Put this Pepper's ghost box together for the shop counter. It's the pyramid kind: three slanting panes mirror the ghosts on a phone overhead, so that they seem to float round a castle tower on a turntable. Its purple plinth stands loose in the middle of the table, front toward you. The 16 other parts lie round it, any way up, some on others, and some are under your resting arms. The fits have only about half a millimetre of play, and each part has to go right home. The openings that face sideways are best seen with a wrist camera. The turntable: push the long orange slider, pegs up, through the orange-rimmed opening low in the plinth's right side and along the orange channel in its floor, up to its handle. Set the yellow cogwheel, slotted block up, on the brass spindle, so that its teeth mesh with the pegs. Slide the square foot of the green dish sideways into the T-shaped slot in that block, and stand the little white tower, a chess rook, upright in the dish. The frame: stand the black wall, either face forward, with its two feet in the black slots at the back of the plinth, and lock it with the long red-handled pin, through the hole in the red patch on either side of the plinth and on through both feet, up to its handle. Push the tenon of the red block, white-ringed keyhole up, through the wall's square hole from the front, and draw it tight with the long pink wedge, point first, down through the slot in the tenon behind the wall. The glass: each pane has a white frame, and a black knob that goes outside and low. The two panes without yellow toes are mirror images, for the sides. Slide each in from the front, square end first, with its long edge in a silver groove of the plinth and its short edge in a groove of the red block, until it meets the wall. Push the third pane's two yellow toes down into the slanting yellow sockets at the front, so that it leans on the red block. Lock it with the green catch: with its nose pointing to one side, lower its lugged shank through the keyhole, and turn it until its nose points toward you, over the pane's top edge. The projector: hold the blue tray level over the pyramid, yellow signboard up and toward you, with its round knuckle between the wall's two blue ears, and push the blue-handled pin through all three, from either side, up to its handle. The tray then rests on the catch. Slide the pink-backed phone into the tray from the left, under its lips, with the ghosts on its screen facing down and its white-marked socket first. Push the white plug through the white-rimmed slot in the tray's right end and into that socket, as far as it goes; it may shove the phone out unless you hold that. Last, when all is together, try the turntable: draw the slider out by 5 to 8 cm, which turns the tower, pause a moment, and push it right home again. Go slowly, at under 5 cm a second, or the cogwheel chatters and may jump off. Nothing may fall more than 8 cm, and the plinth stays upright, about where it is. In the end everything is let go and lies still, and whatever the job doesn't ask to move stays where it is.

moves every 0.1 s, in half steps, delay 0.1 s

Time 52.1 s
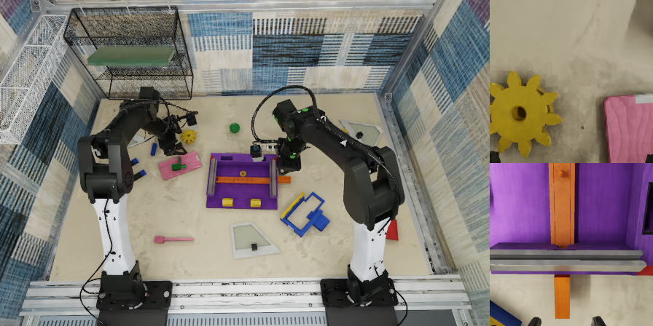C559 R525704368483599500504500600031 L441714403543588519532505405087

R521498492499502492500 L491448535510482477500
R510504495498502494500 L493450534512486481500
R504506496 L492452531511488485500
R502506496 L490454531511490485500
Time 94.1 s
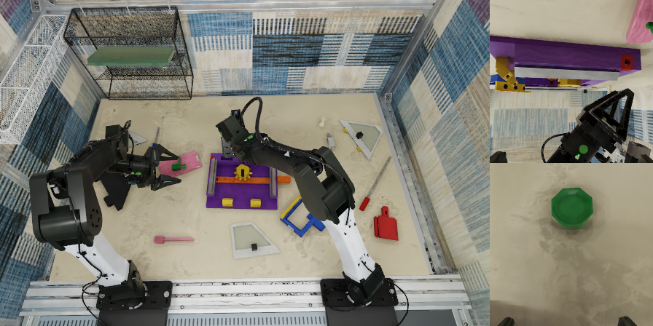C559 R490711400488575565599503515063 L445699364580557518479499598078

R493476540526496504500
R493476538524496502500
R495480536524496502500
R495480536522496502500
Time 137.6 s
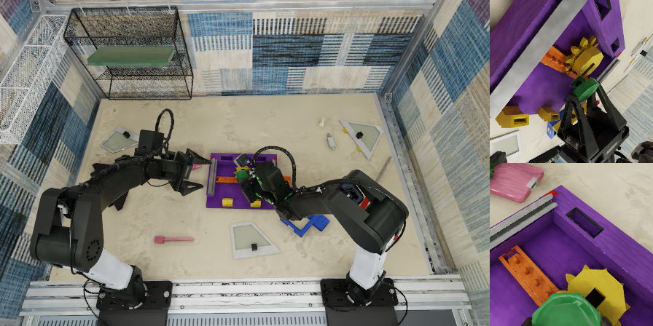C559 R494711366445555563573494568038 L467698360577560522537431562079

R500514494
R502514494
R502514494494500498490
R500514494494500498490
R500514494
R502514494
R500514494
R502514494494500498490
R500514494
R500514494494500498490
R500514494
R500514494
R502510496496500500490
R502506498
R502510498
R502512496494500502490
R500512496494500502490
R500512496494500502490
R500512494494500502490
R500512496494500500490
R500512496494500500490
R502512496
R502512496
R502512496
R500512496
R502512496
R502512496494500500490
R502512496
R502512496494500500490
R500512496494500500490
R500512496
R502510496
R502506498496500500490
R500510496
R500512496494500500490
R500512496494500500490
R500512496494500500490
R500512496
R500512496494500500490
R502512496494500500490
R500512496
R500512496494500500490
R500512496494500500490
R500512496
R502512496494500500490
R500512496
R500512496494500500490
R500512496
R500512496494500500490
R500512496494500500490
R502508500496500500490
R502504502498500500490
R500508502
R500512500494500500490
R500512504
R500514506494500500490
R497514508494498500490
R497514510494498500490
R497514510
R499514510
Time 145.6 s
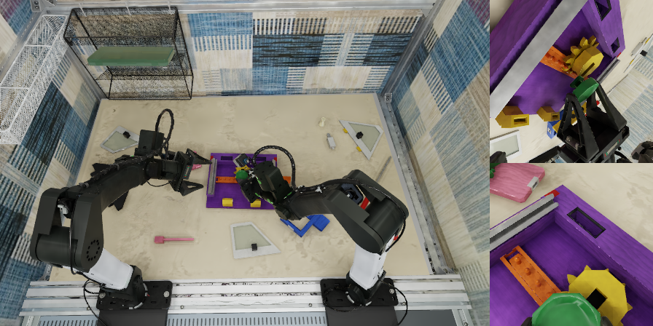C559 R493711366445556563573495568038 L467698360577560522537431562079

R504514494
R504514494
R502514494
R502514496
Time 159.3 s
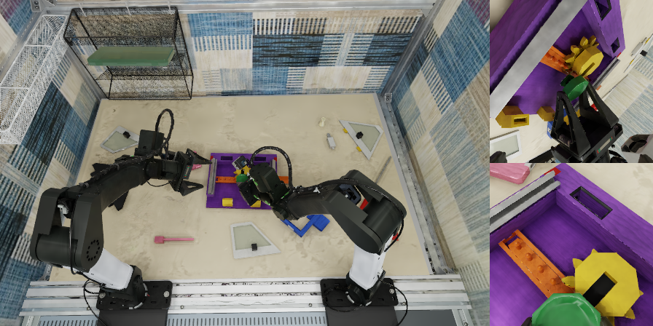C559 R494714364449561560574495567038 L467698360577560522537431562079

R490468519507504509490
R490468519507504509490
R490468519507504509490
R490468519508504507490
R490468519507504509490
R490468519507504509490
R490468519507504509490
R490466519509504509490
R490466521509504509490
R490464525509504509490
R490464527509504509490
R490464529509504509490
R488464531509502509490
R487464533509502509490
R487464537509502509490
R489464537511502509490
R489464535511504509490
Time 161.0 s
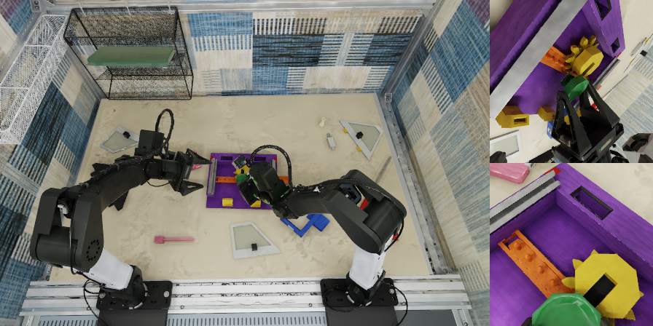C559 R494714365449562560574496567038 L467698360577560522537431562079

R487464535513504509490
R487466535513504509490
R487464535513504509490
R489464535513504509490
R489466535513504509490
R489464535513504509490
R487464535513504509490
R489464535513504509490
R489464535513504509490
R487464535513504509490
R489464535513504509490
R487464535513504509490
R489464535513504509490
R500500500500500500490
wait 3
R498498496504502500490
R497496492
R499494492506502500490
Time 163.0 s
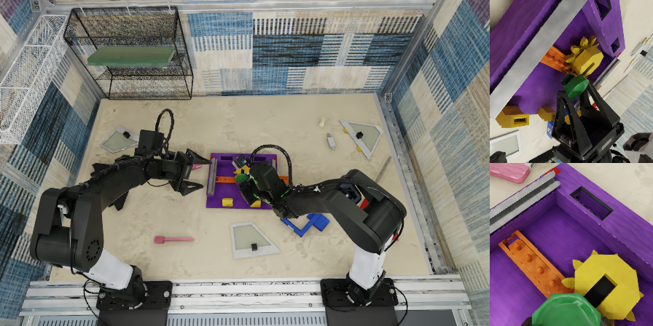C559 R494714365449562560574496567038 L467698360577560522537431562079

R497492490
R497488490
R498488496
R500488502
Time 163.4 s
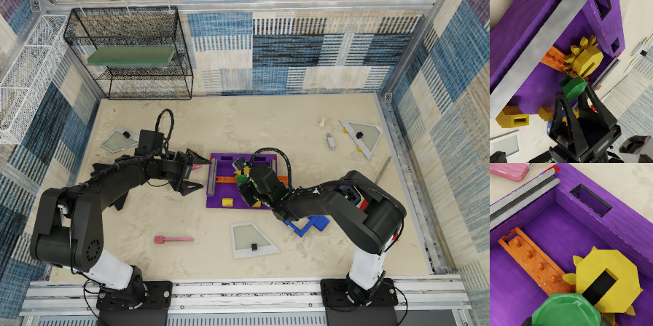C559 R495716363452564560575494566038 L467698360577560522537431562079

R484462521511502511490
R484462525511500511490
R484462525511500511490
R482462525511500509490
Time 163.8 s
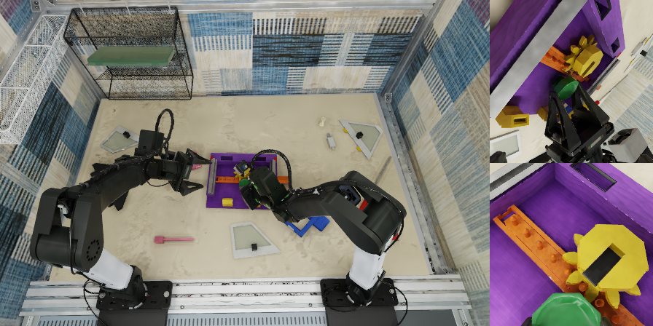C559 R496717362453566559575495566038 L467698360577560522537431562079

R480462521511500509490
R480462521511500511490
R482460523513500511490
R482460523513500511490
R482462523513500511490
R482464521511498509490
R482464519511498509490
R480464519511498509490
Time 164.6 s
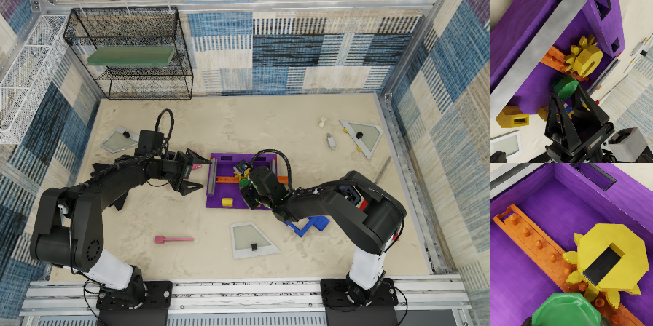C559 R496718362453566558575495566038 L467698360577560522537431562079

R482464519511500511490
R482466519511500511490
R483466517509500511490
R485468515509500511490
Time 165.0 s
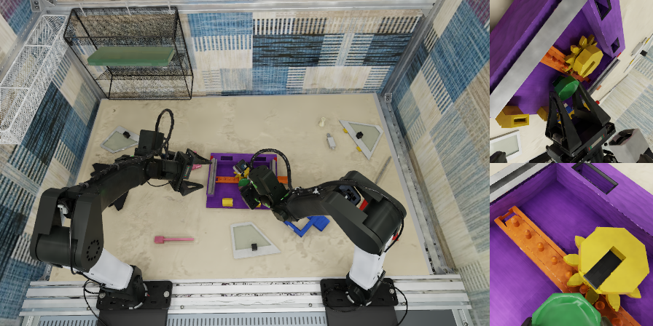C559 R495717362453566559574494567038 L467698360577560522537431562079

R489474513507500509490
R493482508506500506490
R496488504
R498492502
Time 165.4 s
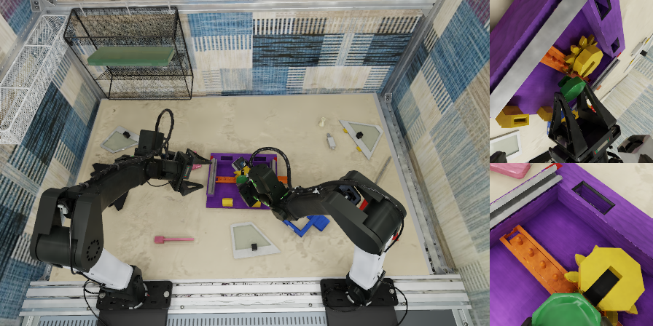C559 R494714364450562560574494567038 L467698360577560522537431562079

R500494500
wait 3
R502498500496502502490
R502498500492500501490
R502496500490502503490
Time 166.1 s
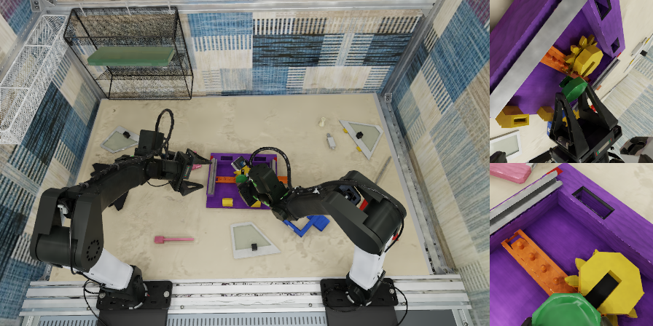C559 R493714364450562561574495567038 L467698360577560522537431562079

R502494500488502505490
R502498500488502503490
R504504502490502501490
R504508504492500499490
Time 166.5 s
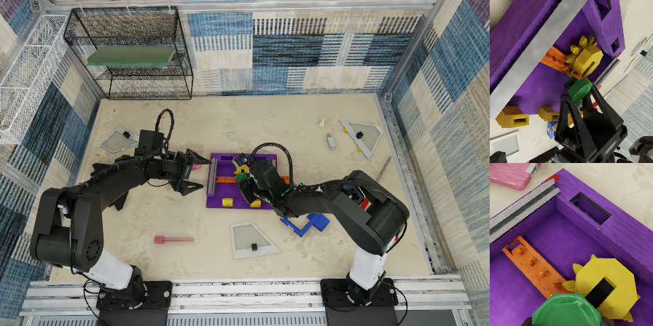C559 R493712365449562559575499566038 L467698360577560522537431562079

R504508504494500498490
R504510502494500498490
R502512498494500498490
R502514496494500498490
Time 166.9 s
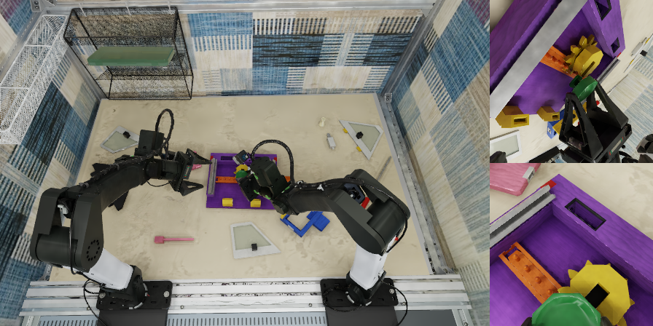C559 R493711366448562559575500566038 L467698360577560522537431562079

R502514496494500496490
R504516496494500496490
R502514496494500498490
R502514496
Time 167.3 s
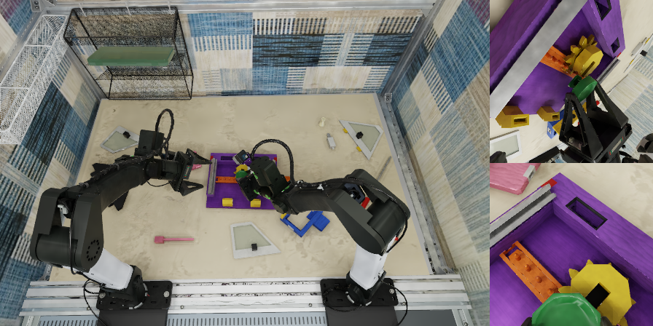C559 R493711366448563558575500566038 L467698360577560522537431562079

R502512498
R502510498
R502508500
R500508500
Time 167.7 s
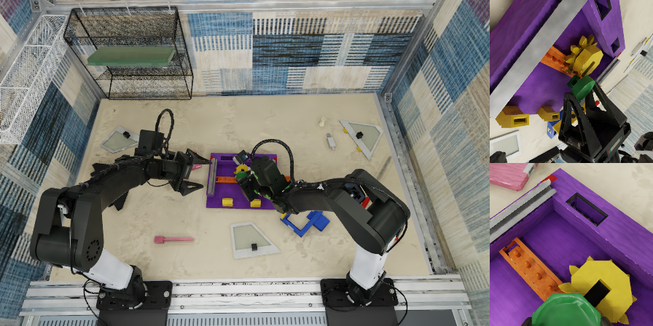C559 R494712366448564557575501567038 L467698360577560522537431562079

R500506500
hold
hold
hold
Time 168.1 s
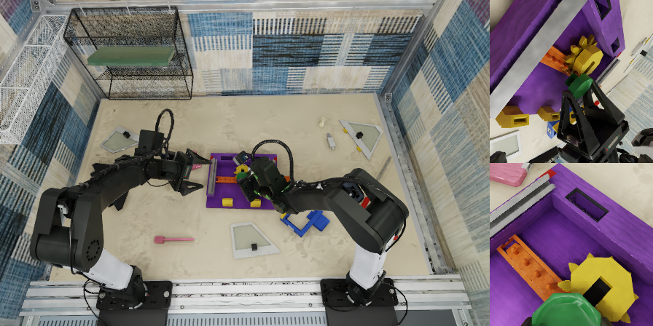C559 R494713366449564557575501566038 L467698360577560522537431562079

hold
R498498500502502500490
R496496500
R496494500
R496492502502504500490
R498494504
R500496502
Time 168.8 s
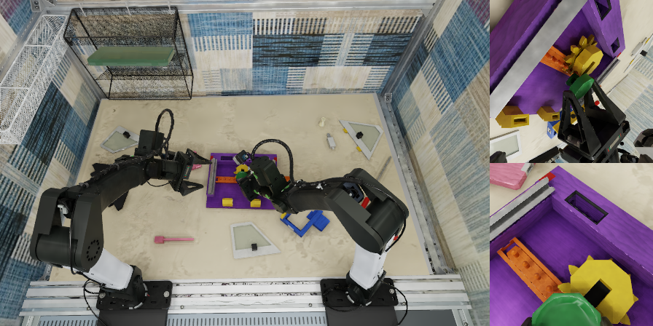C559 R494712366449564557575502566038 L467698360577560522537431562079

hold
hold
hold
hold
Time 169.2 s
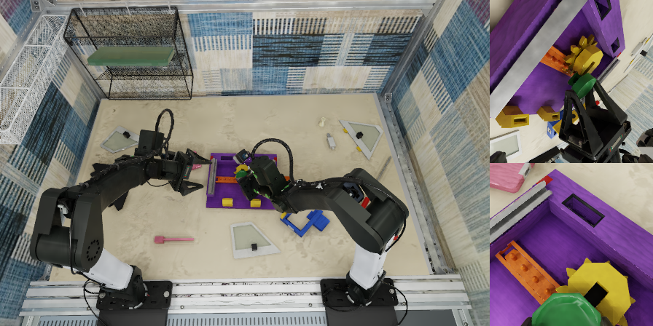C559 R494712367449564558576502565038 L467698360577560522537431562079

hold
hold
hold
hold
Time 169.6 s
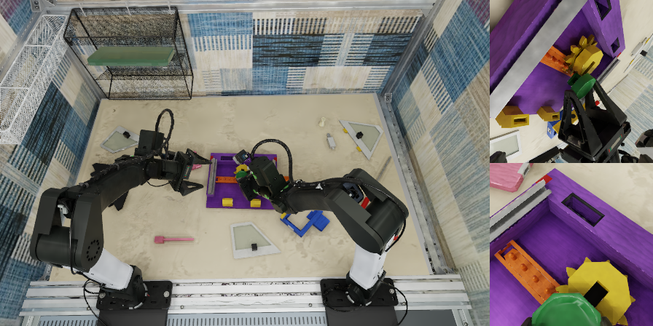C559 R494712367450564558576501565038 L467698360577560522537431562079

hold
R502500504
R503500508
R503500510
R503500512
R501502512
R501502512
R501504510
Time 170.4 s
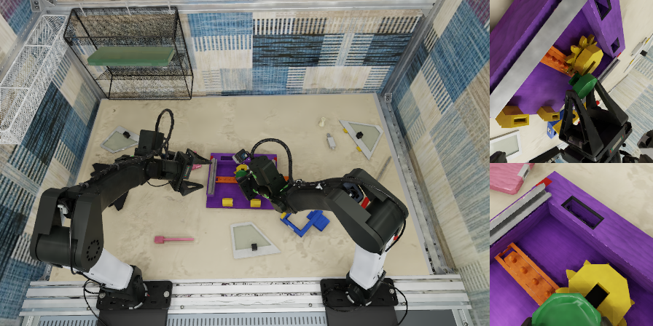C559 R493712367450564559576501565038 L467698360577560522537431562079

R503504508
R503504508
R503502508
R501502508
R500500504
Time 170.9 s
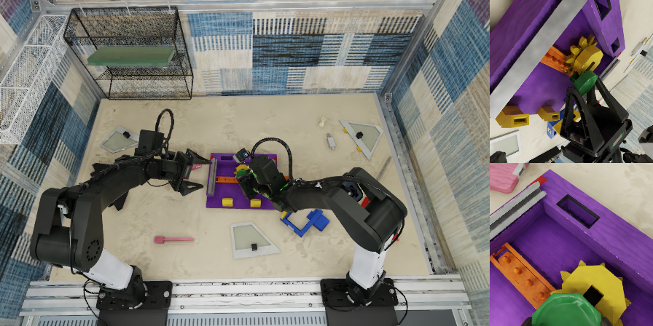C559 R494712368450564559577501564038 L467698360577560522537431562079

hold
hold
hold
hold
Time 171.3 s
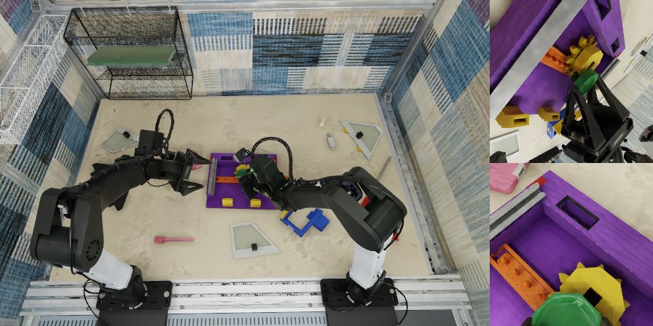C559 R494712368450564558576500565038 L467698360577560522537431562079

hold
R500500506
R501500512502498500490
R501498518
R500498520502496498490
R501498518
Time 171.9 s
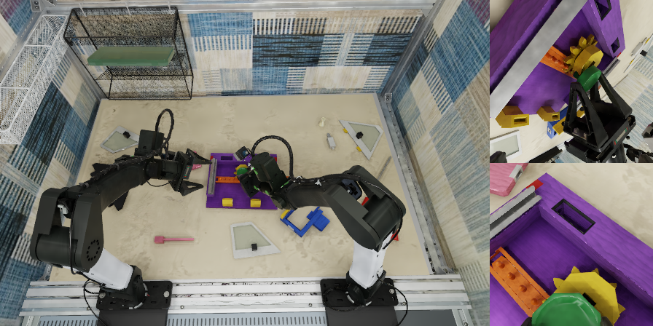C559 R494712370449564558576500565038 L467698360577560522537431562079

R501500518500494498490
R501500514
R501500512
R499500510
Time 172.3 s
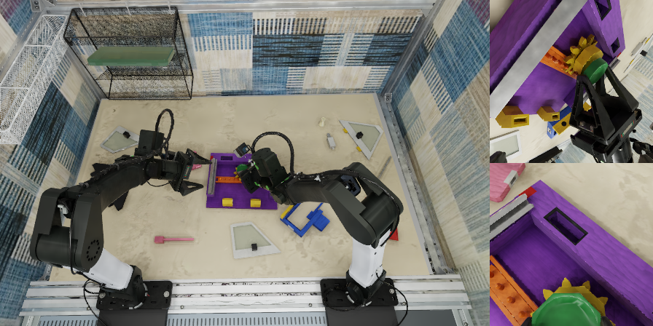C559 R494712373448563558574500567038 L467698360577560522537431562079

R499500510
R501500510
R501500510
R501500508
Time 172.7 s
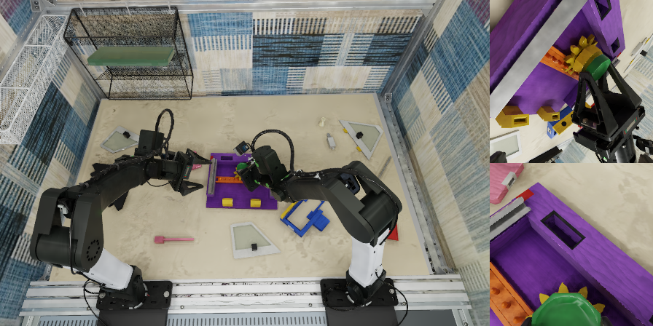C559 R494712374448564557574500568038 L467698360577560522537431562079

R501500508
R500500506
R501500508
R501500508
R501500508
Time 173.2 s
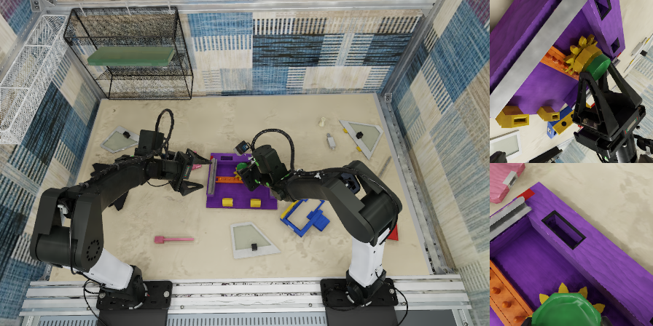C559 R494712374447564556573501568038 L467698360577560522537431562079

R500500506
R500500506
R500500506
R500500506
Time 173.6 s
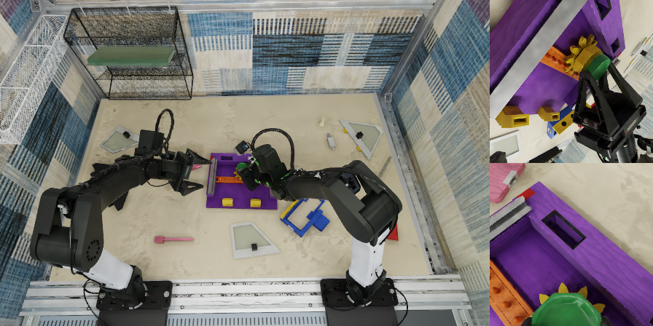C559 R494712374447564556573501568038 L467698360577560522537431562079

R500500506
R500498506
R500500506
R500500506
R500500506
R500500506502502500518
R500500506502502500518
R500500506502502500516
hold
R502496496
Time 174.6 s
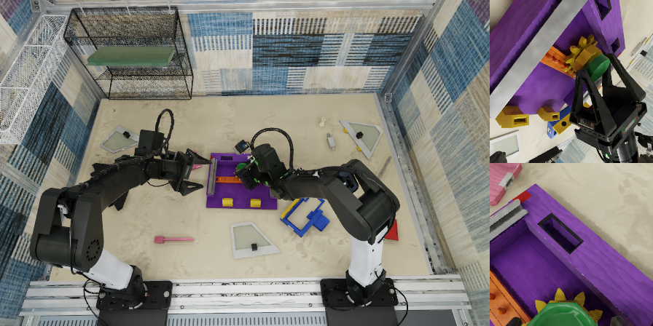C559 R494713376448564556573500568054 L467698360577560522537431562079

R502498496
R509488485
R514478475498498500500
R527464460
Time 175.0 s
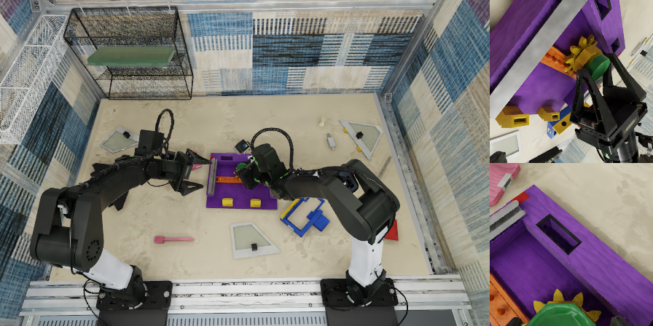C559 R494713375448564557574500568054 L467698360577560522537431562079

R536450451
R548452482496504498500
R555462518491512493500
R552482532489514491500
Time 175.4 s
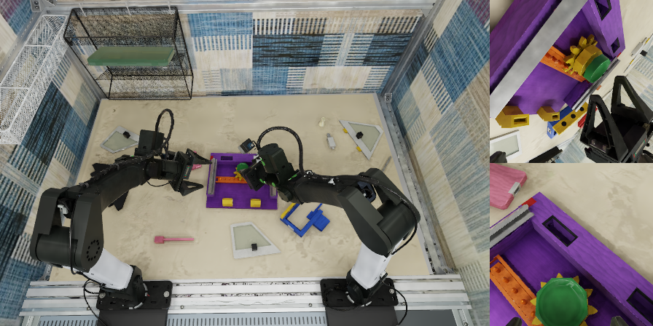C559 R499705373448563558575500566054 L467698360577560522537431562079

R549486544487514491500
R546490548485514491500
R548492556483516491500
R539506539485512491500
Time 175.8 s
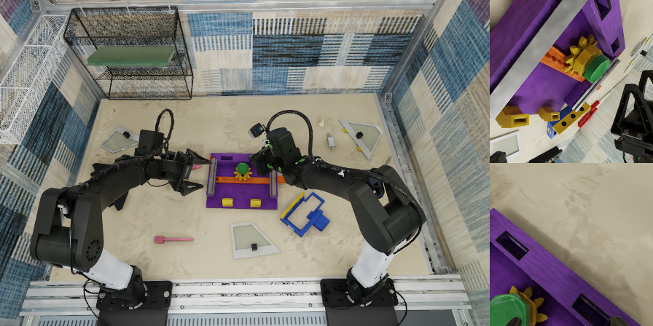C559 R506699383456565562581499559054 L467698360577560522537431562079

R544516530481512490487
R550518530479512490487
R557508545481516490492
R547506534485512493500
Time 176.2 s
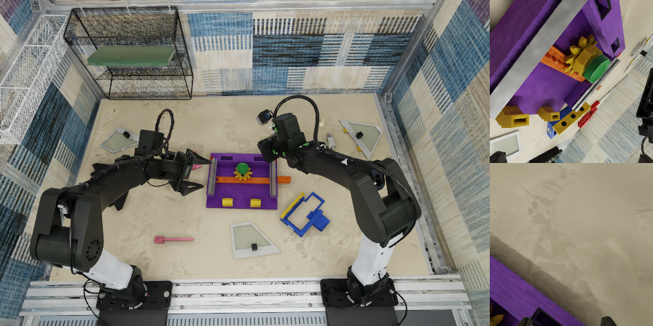C559 R513698393463569562586499552042 L467698360577560522537431562079

R550510528483512493500
R554516526481514492500
R563512537479516492500
R554512524483514493500
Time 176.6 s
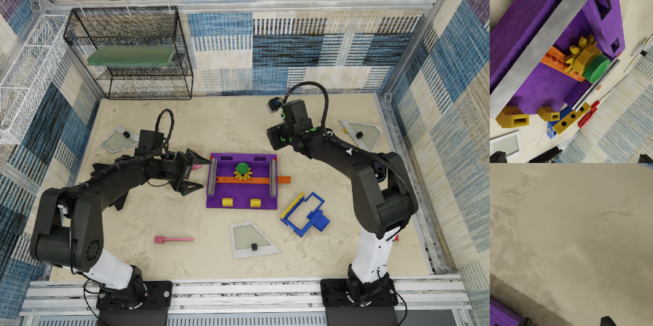C559 R521696401469571563590500544042 L467698360577560522537431562079

R559516521481514492500
R563524519480514494500
R570524528478516494500
R557524517480512494500
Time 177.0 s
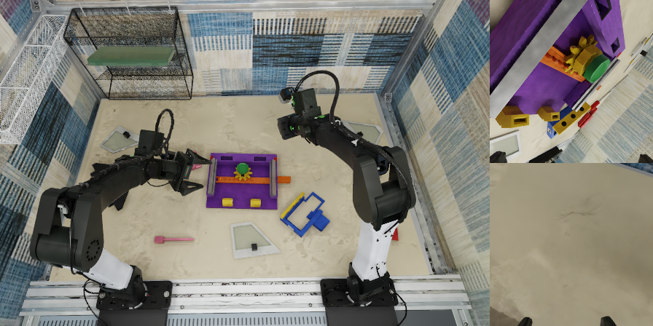C559 R530695407475574562593499537042 L467698360577560522537431562079

R561524515480514494500
R561526513480514496500
R573528520480516496500
R557528511482512497500
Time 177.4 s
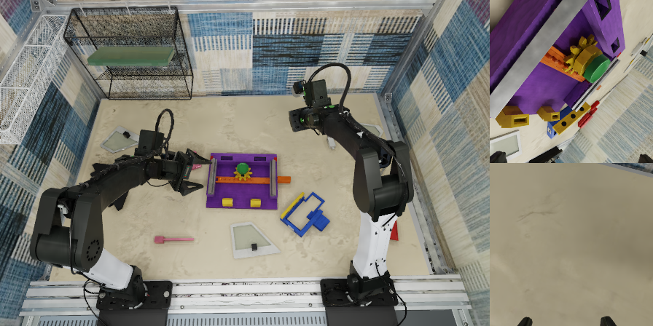C559 R542696415483578561596499528042 L467698360577560522537431562079

R564528507480514496500
R564528505480514496500
R571526510480514498500
R560528503482512499500
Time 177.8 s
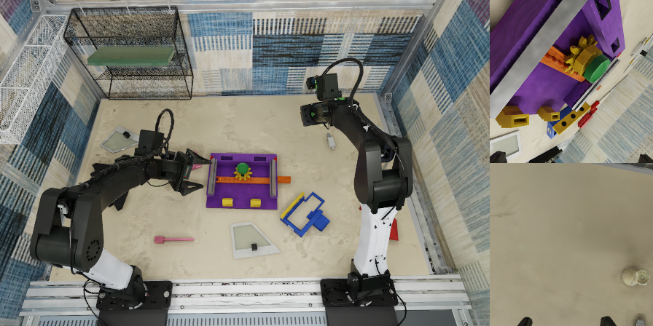C559 R553698419489580558598499520042 L467698360577560522537431562079

R556528496482512499500
R543528491482508499500
R537524493484508499500
R529522492486506501500
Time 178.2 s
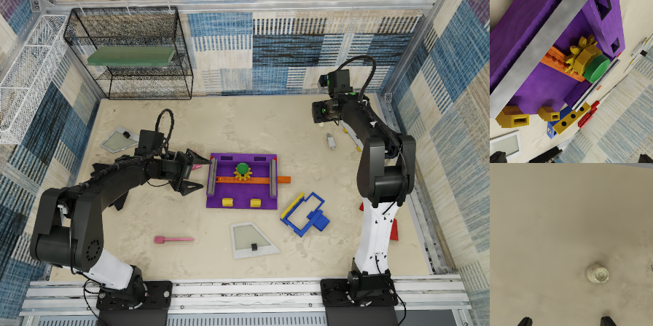C559 R562699422494583556599499513042 L467698360577560522537431562079

R529522490486506501500
R525522490486504501500
R519522489488504501500
R515520487488504501500
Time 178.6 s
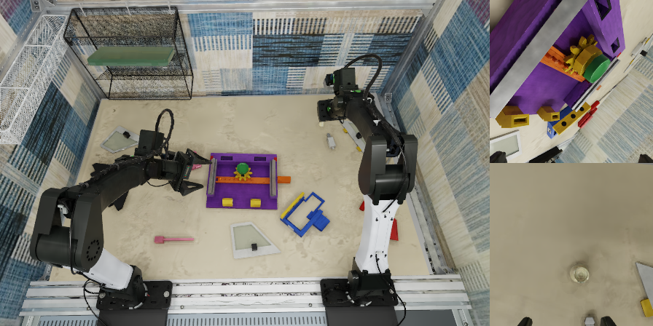C559 R567700423496584554600499510042 L467698360577560522537431562079

R515520487488502501500
R515520489488504501500
R513520491488502501500
R507518489488502501500
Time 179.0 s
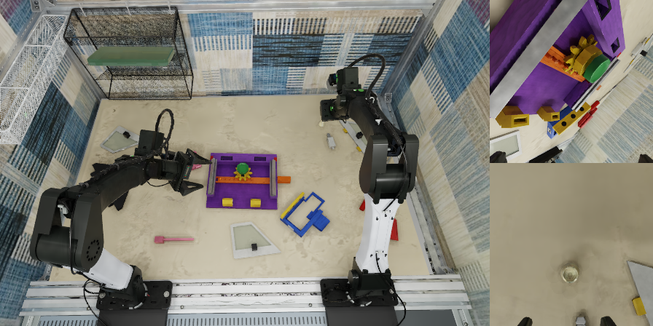C559 R570700423497584554600499508042 L467698360577560522537431562079

R501518486490500501500
R497516484490500501500
R497516486490500501500
R497518486490500501500
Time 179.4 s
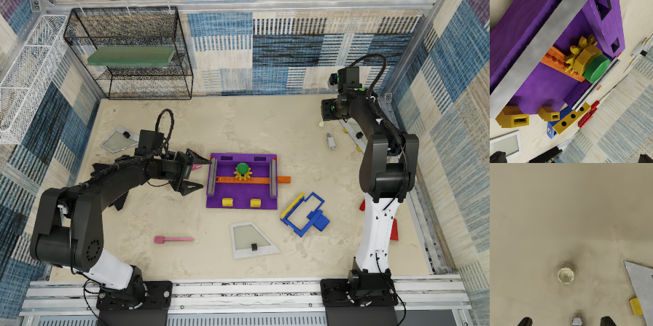C559 R571701424497585553600499507042 L467698360577560522537431562079

R497516488492500501500
R499512492
R498506496
hold
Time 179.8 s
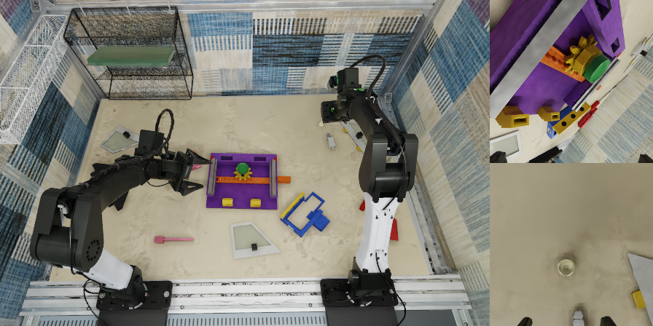C559 R571703422497587550600499507042 L467698360577560522537431562079

hold
hold
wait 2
R495522516
R492542529500502502500
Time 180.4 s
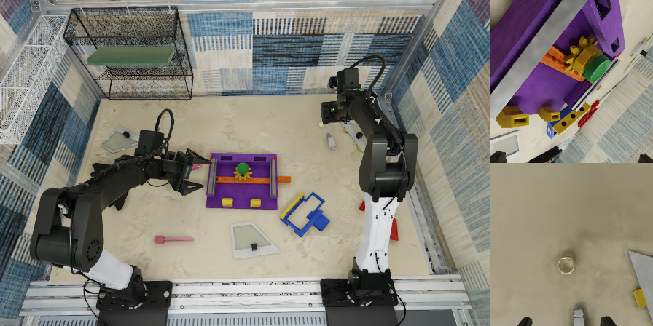C559 R571703422497587549600499507042 L467698360577560522537431562079

R490542529
R492542529502504502500
R494530530504504502500
R495518536508504503500
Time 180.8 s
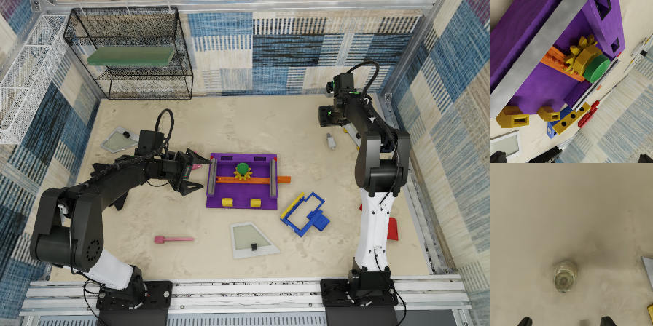C559 R571712424497589546600500506042 L467698360577560522537431562079

R493514534508504503500
R494514526508504503500
R494512522506502500500
R492508521506502500500
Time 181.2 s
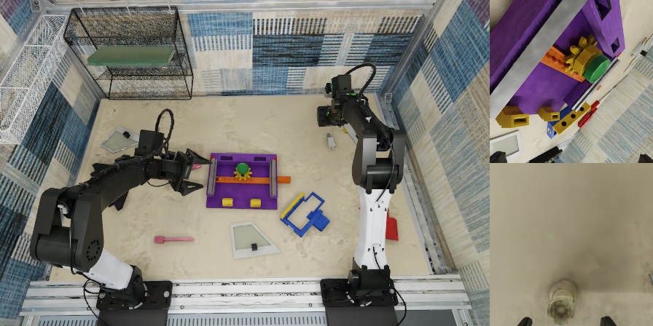C559 R571716428497588547600501505042 L467698360577560522537431562079

R492506521506500500500
R492508519506500500500
R492508519
R493508517
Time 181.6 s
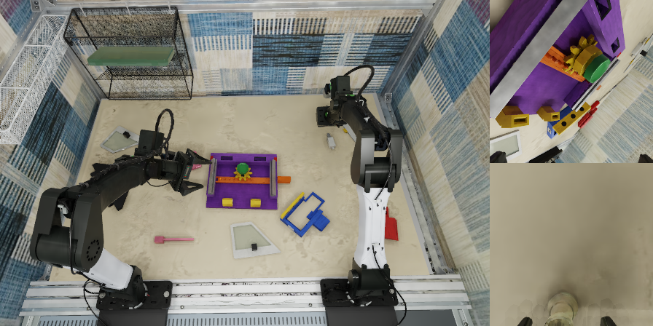C559 R571719429497588547600501504042 L467698360577560522537431562079

R493502515
R493498511
R491494511
R493492511
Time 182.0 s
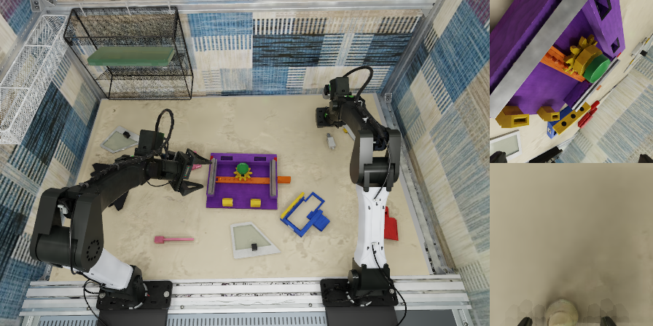C559 R571720430497588547600501504042 L467698360577560522537431562079

R493492511
R493492511
R493494509
R494498506
R494502502
R498502500
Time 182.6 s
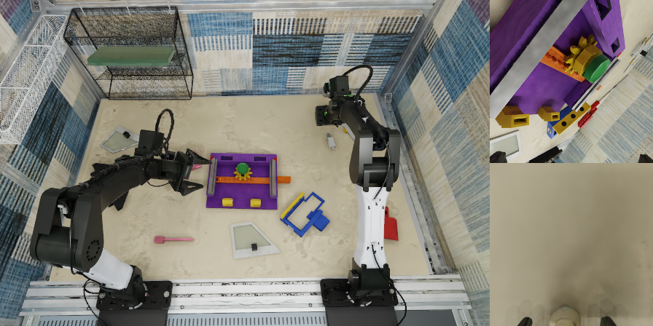C559 R570719431497587549600501504042 L467698360577560522537431562079

hold
R502504498
hold
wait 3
R502500498500500500460
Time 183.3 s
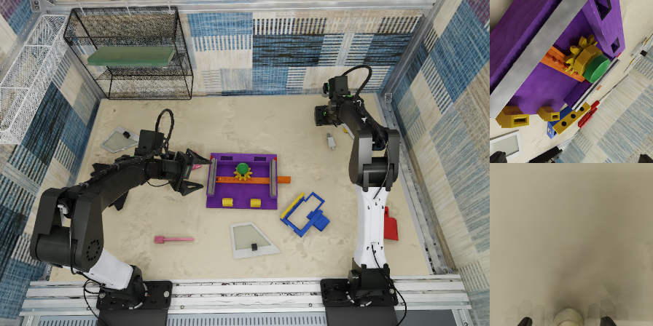C559 R570719432497587549600501505042 L467698360577560522537431562079

R500498500500500500460
R500500500500500500481
R500500500500500500485
R500500500500500500485
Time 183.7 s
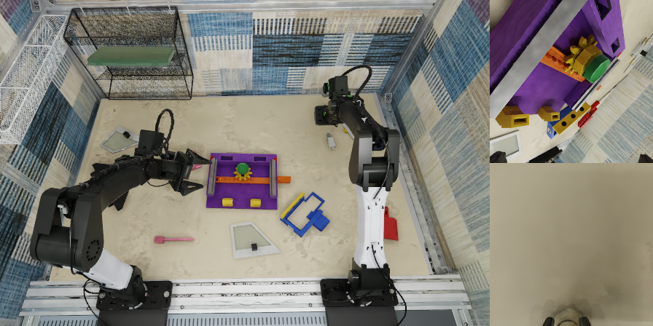C559 R570719432497587549600501504015 L467699360577560522537431562079

R500500500500500500485
R494476498 L502490498508502507500
R488452497 L502480498517506511500
R461444487 L500470500525506516500
R435440481500496500490 L500460500531508518500
R420444470 L498458500531508518500
R414436465500494500490 L496460502530506520500
